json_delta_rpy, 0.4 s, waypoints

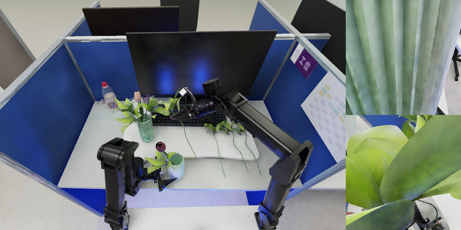R 312 68 334, -10 94 -32, 75 -14 -65, 4. L 205 73 54, 15 -98 -14, -99 -15 1, 72. Camera -114 72 854, 64 0 -77, -2 -100 -2

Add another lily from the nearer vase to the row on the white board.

{"right": {"position": {"x": 23.6, "y": -34.9, "z": -43.0}, "rotation": {"roll": -8.9, "pitch": 2.9, "yaw": -8.9}, "grip": 0.00}, "left": {"position": {"x": 1.1, "y": 1.0, "z": -1.9}, "rotation": {"roll": 0.5, "pitch": 0.6, "yaw": 0.8}, "grip": 0.74}}
